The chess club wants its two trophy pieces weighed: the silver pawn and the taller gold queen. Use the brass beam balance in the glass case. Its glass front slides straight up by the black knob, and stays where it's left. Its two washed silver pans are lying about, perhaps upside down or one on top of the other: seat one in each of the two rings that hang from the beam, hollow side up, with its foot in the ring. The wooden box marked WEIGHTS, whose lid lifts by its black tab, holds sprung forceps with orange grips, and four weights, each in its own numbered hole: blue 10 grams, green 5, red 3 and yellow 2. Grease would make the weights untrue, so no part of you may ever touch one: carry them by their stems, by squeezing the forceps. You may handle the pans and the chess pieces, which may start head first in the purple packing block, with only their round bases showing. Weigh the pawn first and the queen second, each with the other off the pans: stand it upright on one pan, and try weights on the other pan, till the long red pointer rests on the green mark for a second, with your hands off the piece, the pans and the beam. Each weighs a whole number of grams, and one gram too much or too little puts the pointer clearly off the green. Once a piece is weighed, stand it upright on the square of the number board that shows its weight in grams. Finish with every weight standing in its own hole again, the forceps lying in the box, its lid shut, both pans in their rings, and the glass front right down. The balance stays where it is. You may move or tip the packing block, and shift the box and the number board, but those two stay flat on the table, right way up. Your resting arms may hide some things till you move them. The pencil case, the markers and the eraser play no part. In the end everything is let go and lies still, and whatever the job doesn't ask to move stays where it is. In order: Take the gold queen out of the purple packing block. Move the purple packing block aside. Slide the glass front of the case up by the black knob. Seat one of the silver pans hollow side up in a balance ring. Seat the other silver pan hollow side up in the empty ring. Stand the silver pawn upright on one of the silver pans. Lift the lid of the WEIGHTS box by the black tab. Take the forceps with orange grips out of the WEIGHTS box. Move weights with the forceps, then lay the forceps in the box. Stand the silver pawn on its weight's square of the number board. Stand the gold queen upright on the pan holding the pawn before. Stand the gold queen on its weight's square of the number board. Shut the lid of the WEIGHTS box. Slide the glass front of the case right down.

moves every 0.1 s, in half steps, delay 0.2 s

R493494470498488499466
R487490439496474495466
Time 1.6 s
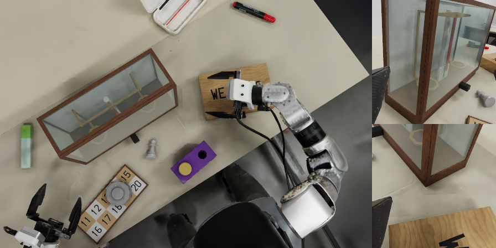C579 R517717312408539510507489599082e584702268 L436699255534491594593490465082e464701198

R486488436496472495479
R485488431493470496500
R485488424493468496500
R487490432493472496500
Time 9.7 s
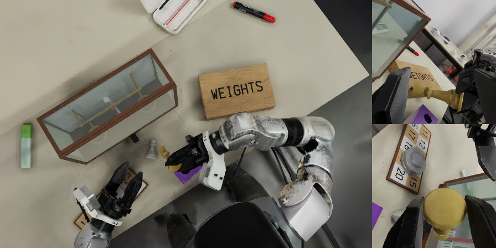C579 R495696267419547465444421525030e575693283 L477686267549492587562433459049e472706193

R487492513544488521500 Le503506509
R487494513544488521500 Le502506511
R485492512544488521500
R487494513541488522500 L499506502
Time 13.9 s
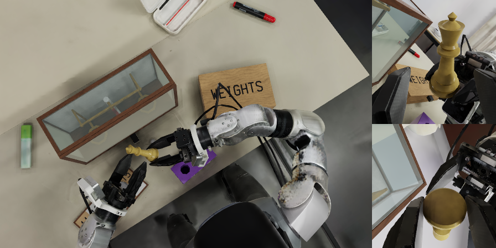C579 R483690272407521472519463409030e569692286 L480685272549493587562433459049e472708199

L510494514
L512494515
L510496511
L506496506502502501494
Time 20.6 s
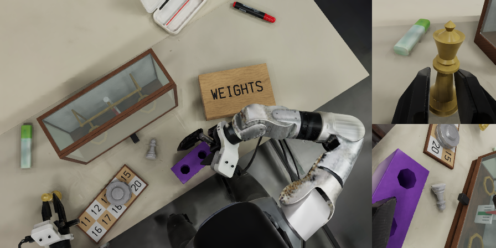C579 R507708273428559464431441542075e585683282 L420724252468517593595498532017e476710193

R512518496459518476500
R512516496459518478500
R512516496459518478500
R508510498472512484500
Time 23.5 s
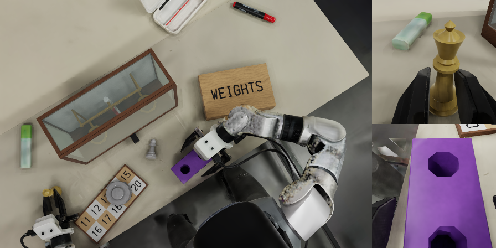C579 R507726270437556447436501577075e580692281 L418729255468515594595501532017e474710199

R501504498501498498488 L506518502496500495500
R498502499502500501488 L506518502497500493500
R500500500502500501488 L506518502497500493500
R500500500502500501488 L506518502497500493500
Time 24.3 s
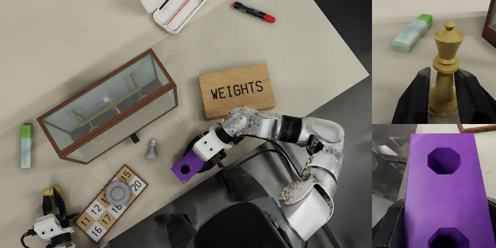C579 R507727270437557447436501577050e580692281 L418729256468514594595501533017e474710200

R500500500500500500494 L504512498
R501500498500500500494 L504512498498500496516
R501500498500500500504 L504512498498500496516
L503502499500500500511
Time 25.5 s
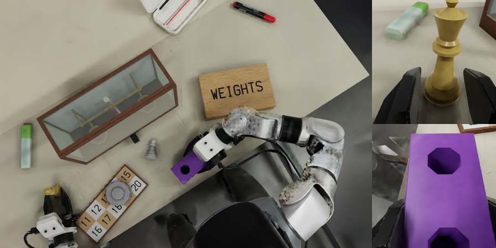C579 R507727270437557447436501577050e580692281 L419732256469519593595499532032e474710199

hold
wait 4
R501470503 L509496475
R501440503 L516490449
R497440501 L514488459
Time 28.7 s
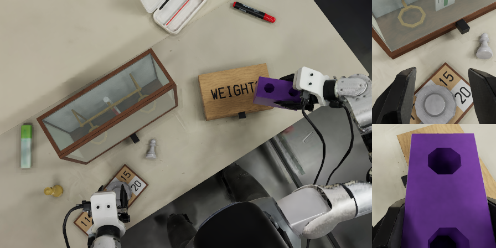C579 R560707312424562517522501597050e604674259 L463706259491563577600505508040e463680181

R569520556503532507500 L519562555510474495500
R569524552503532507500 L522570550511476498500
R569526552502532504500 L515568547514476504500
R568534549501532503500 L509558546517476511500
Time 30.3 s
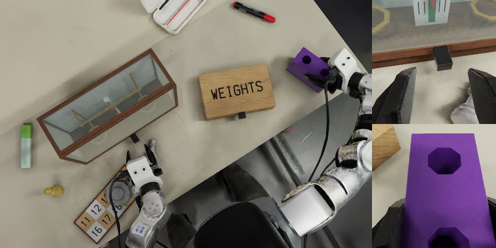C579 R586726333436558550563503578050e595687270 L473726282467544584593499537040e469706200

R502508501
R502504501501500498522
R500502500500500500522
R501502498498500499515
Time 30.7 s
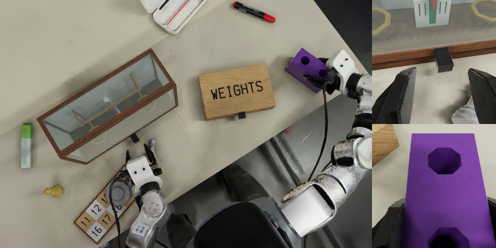C579 R586727333435557550562502578056e593688272 L472725282467543584593500537040e469706200

hold
hold
hold
hold
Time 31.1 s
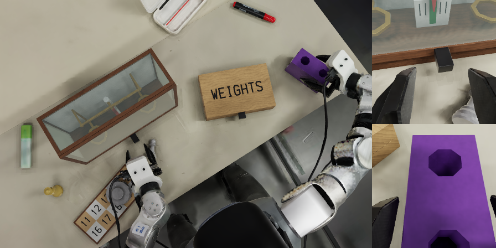C579 R586727333435557550562502579071e593688272 L472725282467543584593499537040e469706200

hold
hold
hold
hold
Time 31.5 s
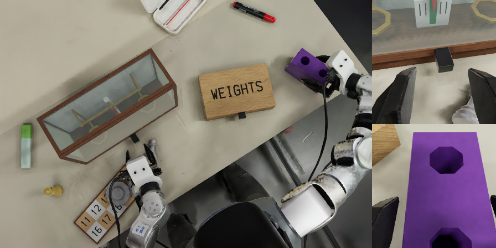C579 R586728333435558550562502579071e594687271 L472725282467543584593499537040e470707201

R505470496 L496514514502488501500
R510442492 L494530527503478502500
R483424486497496508508 L492532531502478504500
R451424483495492518508 L486526522501482506500
R445440481494490520500 L489516514500488504500
R439446480491490521500 L493512515501492503500
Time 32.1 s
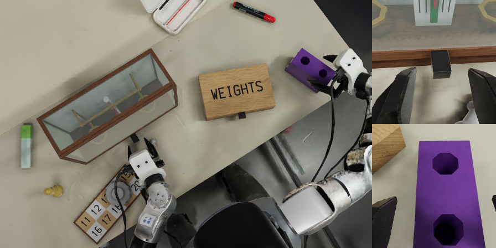C579 R586719329434559546561506579078e599683266 L471730286457542580588499548040e474711205

R434452477489488521500 L493508515501494503500
R426454471484486521500 L492508516501494503500
R449466484490492515500 L497504512
R449474484490492512500 L500502507502500501460
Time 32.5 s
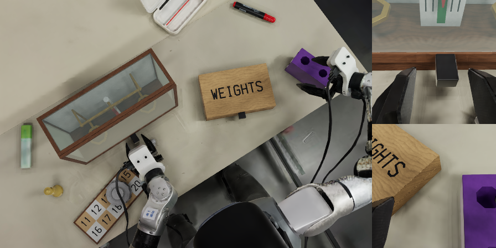C579 R577713325426556538555517582078e601680263 L470731288453541578586499552040e476712207

R441476481484490514500 L503498502502502501460
R430474476481488514500 L503498502502502501474
R424480477479486515500 L502498501499500502485
R421488475474486514500 L500498500499500502485
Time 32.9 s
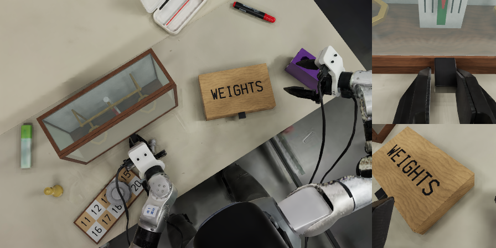C579 R565708321419553526546530583078e601678264 L470732289452541578585499552016e477712209

R428492480475486513500 L500498500499500502485
R428496475474488512500
R426498474472488513500
R434498474474488512500
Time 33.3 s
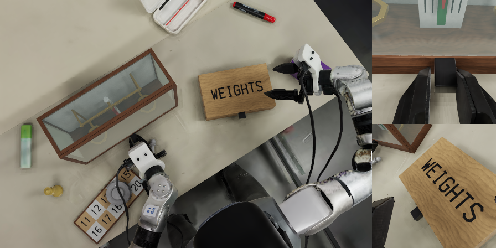C579 R551707317413549511536546581078e599678269 L470732289452541578585499553016e476712209

R434496469472488513500
R432494466471488515500
R438492470476490515500
R438490467475490517500 L500480500503500502490
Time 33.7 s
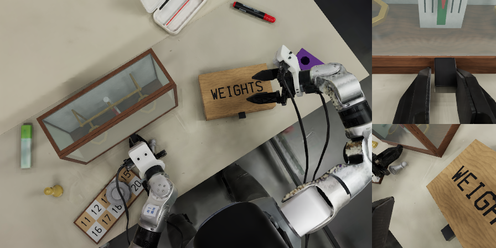C579 R539706312410543496526560575078e595680273 L470732289452541578585500553016e476712209

R434488462473488520500 L502462501505500503490
R441484467477490521500 L502458501508500503490
R442484465477490521500 L501442506513500501490
R437480462474490522500 L500432507515500503490
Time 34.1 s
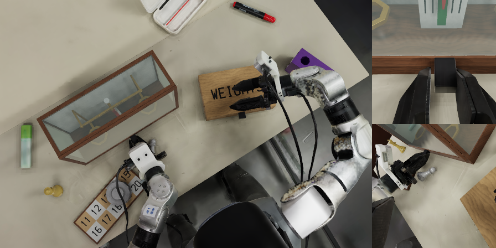C579 R530705306407534485516572568078e591684276 L470731288452542577585502552016e476712209

R443478466480490520500 L500438507513500501490
R467484481488494511500 L499432509515500503490
R487488494498498506500 L499426509517500504490
R493488500 L499416509518500505490
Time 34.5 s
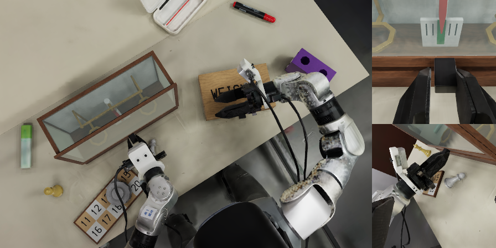C579 R521704301405523477506582557078e587689278 L470724288452539578585502552016e474711209

R493488503501500506500 L499412509518498505490
R493490503501500506500 L499410509518498505490
R493490503501500506500 L499408509518500505490
R496490502 L499406509520500506490
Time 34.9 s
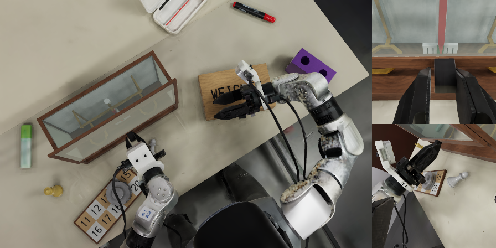C579 R520703300406522476505582557078e587689278 L470714288450535579585503552016e472709212

R498492503 L499406509521500504490e496490533
R498494503 L497410508521500504490e497492534
L497416508519500503490
L497424508518500505490
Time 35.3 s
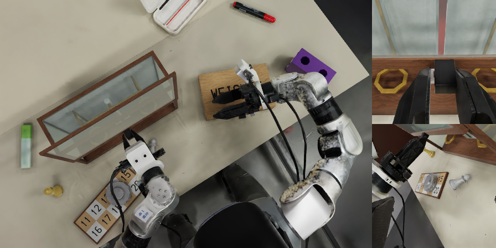C579 R520702300405521476503582557078e587689278 L470704288449530581585503552016e470708216

L497442508515500503490
L497448508515500503490
L497450508516500501490
L497450508515500503490
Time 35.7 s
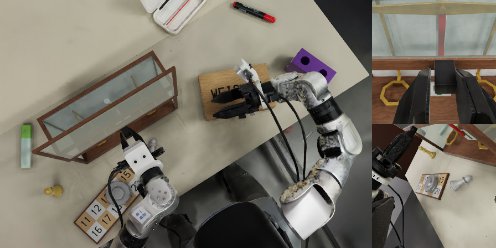C579 R520702300405520476503582557078e587689278 L470698288449527582585503552016e470706218

L497450508515500503490
L496450509513498501490e505496525
L496450509513498501490e505498525
L496454507513500501490
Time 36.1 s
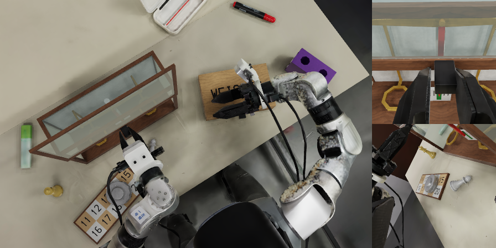C579 R520702300405520476503582557078e587689278 L470695288449525582585503552016e470706220

L497462508513500501490
L498466506513500499490
L497470508512500500490
L497470508512500500490
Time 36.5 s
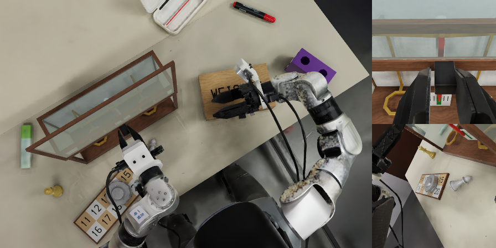C579 R520702300405521476503582557078e587689278 L470692289448524582585503553016e470706222

L497472508512500500490
L497472508512500500490
L498476506510500499490
L500484504507500500490
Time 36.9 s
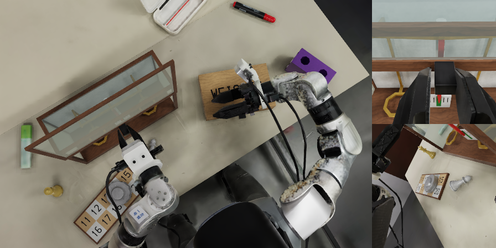C579 R520702300405521476503582557078e587689278 L469691289448523583585502553016e470706222

L499492502
L500494500
L500496500
hold
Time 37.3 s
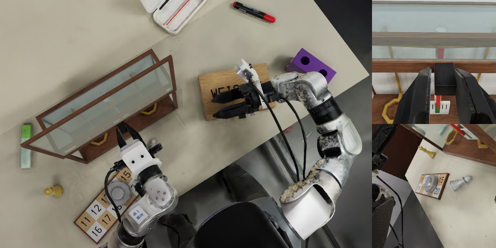C579 R520702300405521476503582557078e587689278 L469689289448520583585501553016e470705223

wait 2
L502508501
L502516501
L500516500498500499523
L500516500497500498523
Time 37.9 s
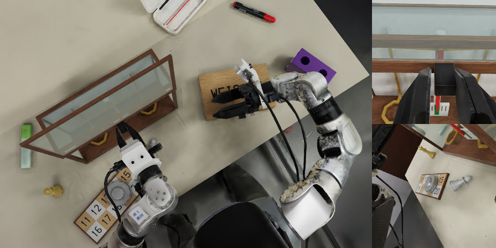C579 R520702300405521476503582557078e587689278 L469689290448519583585500553016e470705223

L501522498491500499518
L501530498488500500500
L499532497488500500500
L499532497488500500500
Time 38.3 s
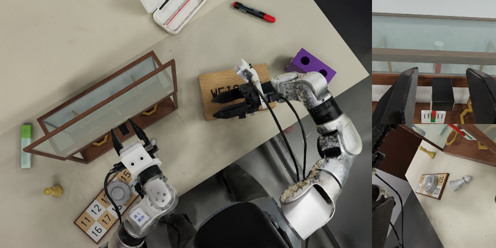C579 R520702300405521476503582557078e587689278 L469687290448515584585497552037e470706222

L499530497488500500500
L505520484497512505500
L511516472506524509500
L515504462513534509500
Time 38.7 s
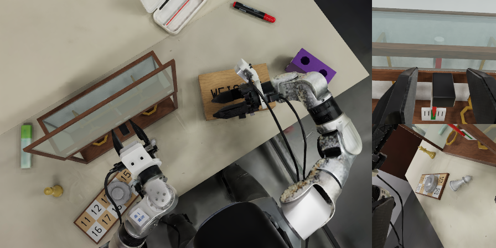C579 R520702300405521476503582557078e587689278 L469690289450517585586499551037e470706218

L516480465525538506500
L510482470518538502540
L503484473511538498540
L497488479502538494529
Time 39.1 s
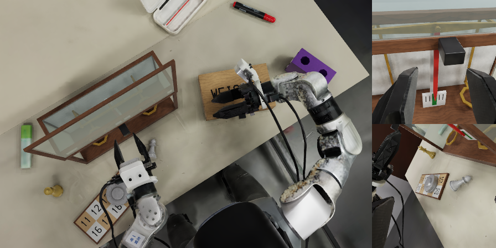C579 R520702300405521476503582557078e587689278 L471694283468513594595500533050e467704202

L492496478494538491509
L485504479489536491500
L482506479488536490500
L479508477486536489500e487442465
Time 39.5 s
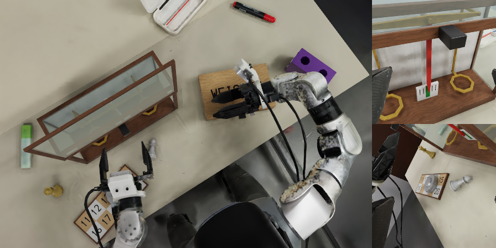C579 R520702300405521476503582557078e587689278 L470695278490518598599498511079e465696190

L478510474485536490500e487444475
L477512469485536493500
L477514466486536496500
L472522451485534505500
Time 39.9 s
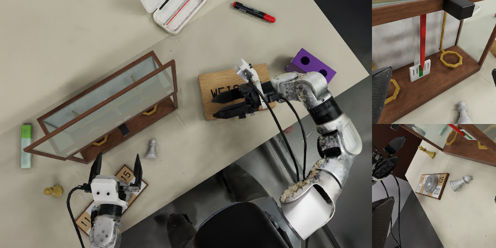C579 R520702300405521476503582557078e587689278 L467699274513529595599493488079e463687184

L471530438487532513500
L476518452494522513500
L478518457499518516500
L478528453500520519500
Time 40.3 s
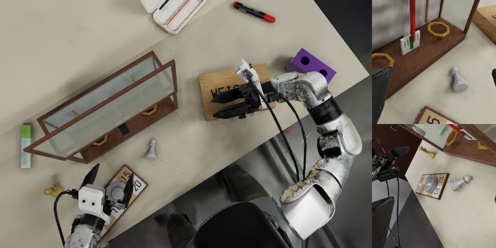C579 R520702300405521476503582557078e587689278 L463705264530538587595492471079e464684181

L476538444497520519500
L478540450495524516500
L479538458494524513500
L482538465493522507500
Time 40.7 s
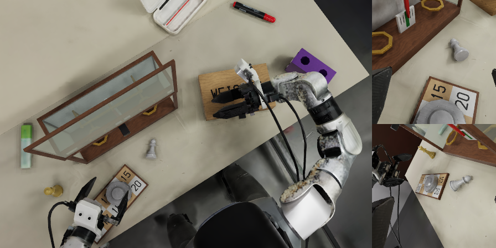C579 R520702300405521476503582557078e587689278 L460712256537543582591500459079e465684179

L487528472495516504500
L488524478493514503500
L490520482494512501500
L492518483494512501500
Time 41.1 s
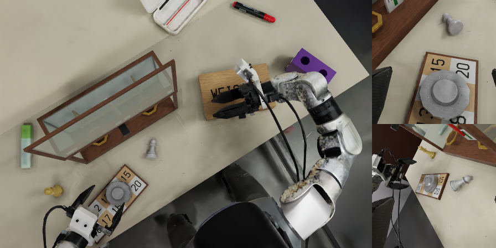C579 R520702300405521476503582557078e587689278 L458718251545548576586501449079e465686181

L494516484496510500500
L493514486496508502500
L493512486497508501500
L491510487497508501500
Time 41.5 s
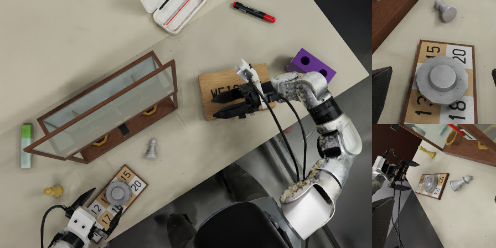C579 R520702300405521476503582557078e587689278 L457721249549550571582499443079e464687183

L493510488497506501500
L494506491
L497500493
L497496498
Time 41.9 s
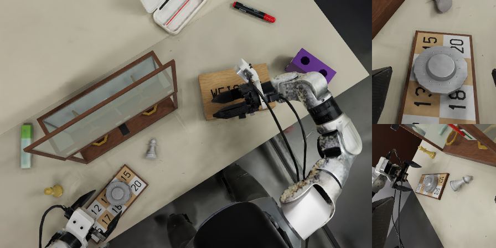C579 R520702300405521476503582557078e587689278 L457723248552552568580498440079e463689185

L498494499
L498494499
L498494499
L497494501
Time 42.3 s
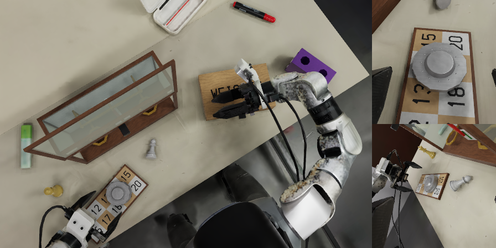C579 R520702300405521476503582557078e587689278 L457724247552552567580498440079e463689185

L497494501
L499494502
hold
hold
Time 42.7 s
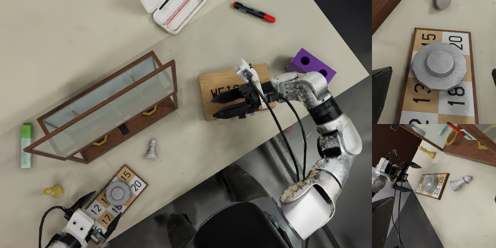C579 R520702300405521476503582557078e587689278 L456723247552552568580499440079e463689184

hold
hold
L508514510
L516526520
L515526517
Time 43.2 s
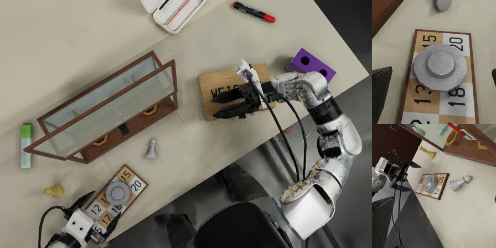C579 R520702300405521476503582557078e587689278 L457723248552551568580499440079e463689185

L515530514
L513528513
L514528516
L509524508
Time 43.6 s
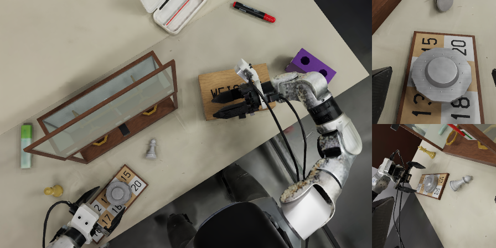C579 R520702300405521476503582557078e587689278 L459726251553551568580499439079e464691186

L507522507
L506520506
L506518506
L507520504
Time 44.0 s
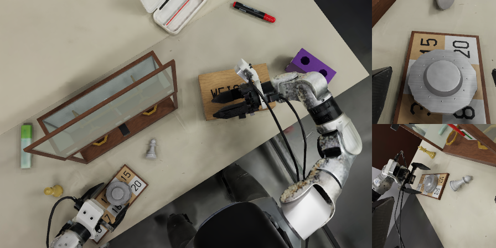C579 R520702300405521476503582557078e587689278 L460729253553551568580499439079e464693188

L507520504
L507518504
L503514502499502502494
L503508502499502502494
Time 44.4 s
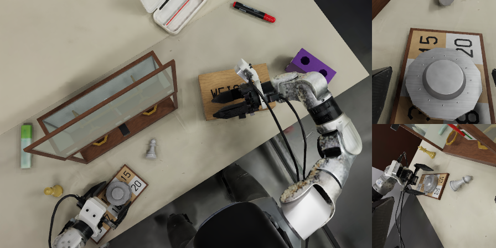C579 R520702300405521476503582557078e587689278 L461731253553551568580498440079e464695188

L502506501499502502488
L504504500500502500488
L504504500500502500488
L502504501500502500488
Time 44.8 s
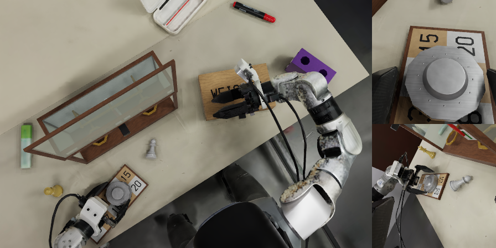C579 R520702300405521476503582557078e587689278 L461732254552552568580499439064e464695189

L502504501500500500488
L501504498498500499494
L501504498498500499494
L501504498498500499494
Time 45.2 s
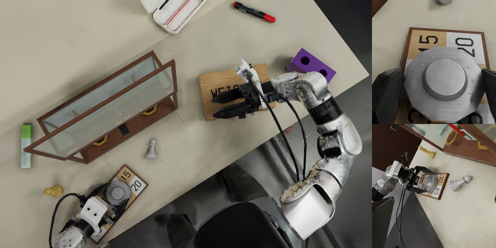C579 R520702300405521476503582557078e587689278 L461732254553551568579499439061e464695189

L501504498498500499504
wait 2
R514490485509508497500 L503476499
R530478472518514495500 L502448501499500502500
R502472482515506488500 L507440507505506510500
R461472506510496485500 L511438524515512521500
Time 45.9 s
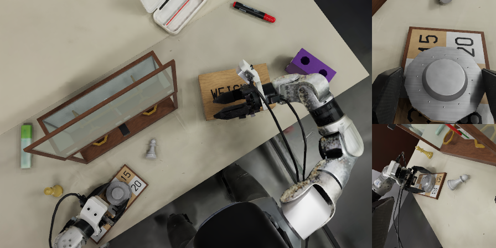C579 R523703298405524481509581559078e587689278 L462731252553554566579496439061e464694188

R436498518494488487500 L516458527518516528500
R436532518479488489500 L518472528516518534500
R453540515479492491500 L515482521514514530500
R475544503486498503500 L516482522514518533500
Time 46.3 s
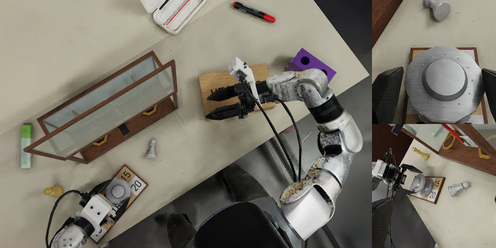C579 R513698301407528477508578562078e585688280 L464725256550556566575510434061e463690187

R490538489492504516500 L518482524515520536500
R494522491498504518500 L522480528518524542500
R495504497503502509500 L524480530518524542500
R498494503505500503500 L524480530518524542500
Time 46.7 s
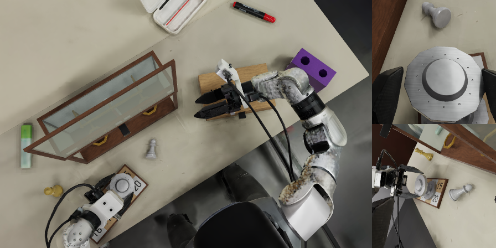C579 R509705300405521475504583555078e580691282 L467723260545561565564529429061e462689187

L524482530518524542500
L524484530517524544500
L522484528517524544500
L523484527517522544500
